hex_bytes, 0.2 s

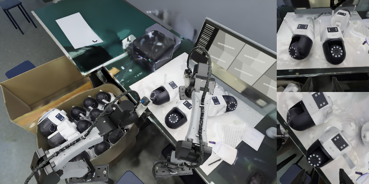R 233 694 437, -2 92 39, 100 1 3, 49. L 38 714 356, 72 47 50, 57 0 -82, 29. Camera 981, -1 83 55, 100 1 0

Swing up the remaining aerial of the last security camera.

8008008008008008007668077FE7F8800800800AD1
